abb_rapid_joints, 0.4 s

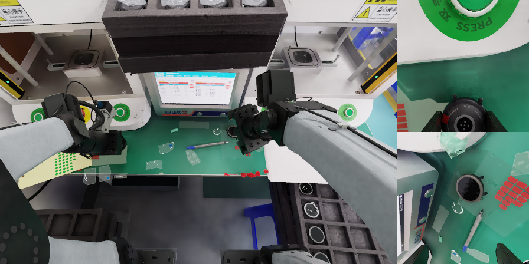R joints 3 83 50 -30 -13 70, 331 -103 92, 43 25 -87, -79 -37 -49, 69. L joints 25 93 46 -24 16 22, 313 258 31, 41 -10 -91, -2 -99 10, 45. Camera 55 4 548, 51 0 -86, 1 -100 0
T_ROB_R: MoveAbsJ [2.9,82.7,50.0,-30.2,-12.9,70.4], vmax, fine, tool0;
T_ROB_R: g_MoveTo 69.5;
T_ROB_L: MoveAbsJ [25.2,92.8,46.5,-24.0,15.6,22.2], vmax, fine, tool0;
T_ROB_L: g_MoveTo 45.4;

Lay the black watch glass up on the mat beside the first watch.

T_ROB_R: MoveAbsJ [-2.2,81.7,51.2,-37.7,-30.2,72.0], vmax, fine, tool0;
T_ROB_R: g_MoveTo 70.3;
T_ROB_L: MoveAbsJ [25.8,85.8,49.6,-34.2,28.4,16.9], vmax, fine, tool0;
T_ROB_L: g_MoveTo 38.4;
